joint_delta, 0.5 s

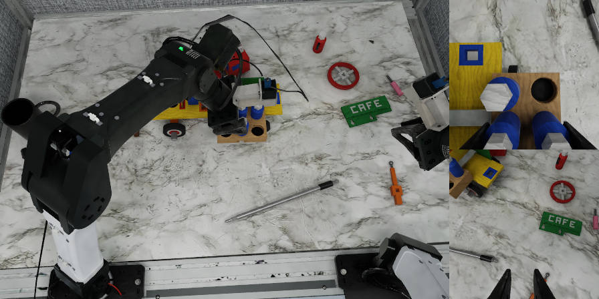R joints -25 55 56 -63 -33 -46, 234 -309 213, 58 33 -75, 49 -87 0, 23. L joints -37 114 95 -52 22 50, 325 -18 121, 0 -49 -87, -100 0 0, 68. Camera -24 27 790, 38 -1 -93, -5 -100 -1

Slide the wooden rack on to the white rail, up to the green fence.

R500500500500500500501 L508516521488508512459
